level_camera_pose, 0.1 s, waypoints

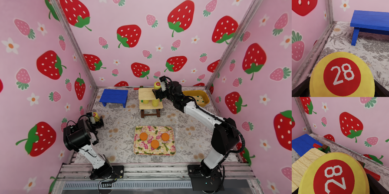R 85 607 584, -50 33 80, 84 -2 54, 82. L -409 842 475, -15 34 93, 99 0 17, 94. Camera 893, 0 77 64, 100 0 0
R521652396450533580584498554082 L398711369485534593599500517094

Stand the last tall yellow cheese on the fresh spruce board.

R521652396450534580584498554082 L398711369485535593599500516095
